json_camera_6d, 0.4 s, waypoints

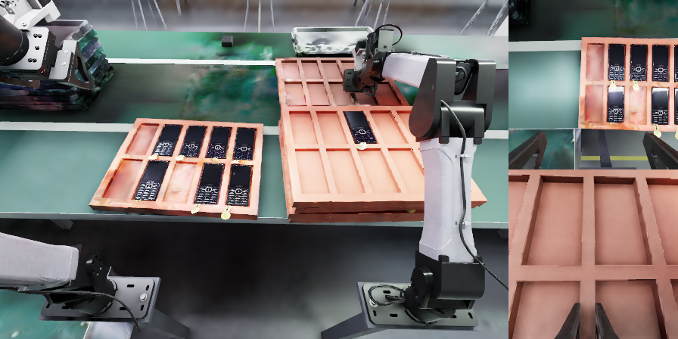R 329 -287 838, -1 -13 99, 100 0 1, 15. L -339 -153 425, 1 18 98, 100 3 -1, 92. Camera 544, 0 -62 -78
{"right": {"position": [0.329, -0.287, 0.838], "rotation": [-0.002, -0.991, -0.133, 1.000, -0.003, 0.007], "gripper": 0.015}, "left": {"position": [-0.339, -0.153, 0.425], "rotation": [0.035, -0.983, 0.180, 0.999, 0.033, -0.015], "gripper": 0.092}}

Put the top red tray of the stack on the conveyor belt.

{"right": {"position": [0.325, -0.289, 0.850], "rotation": [0.022, -0.986, -0.166, 1.000, 0.022, -0.002], "gripper": 0.000}, "left": {"position": [-0.339, -0.153, 0.425], "rotation": [0.035, -0.983, 0.180, 0.999, 0.033, -0.015], "gripper": 0.092}}
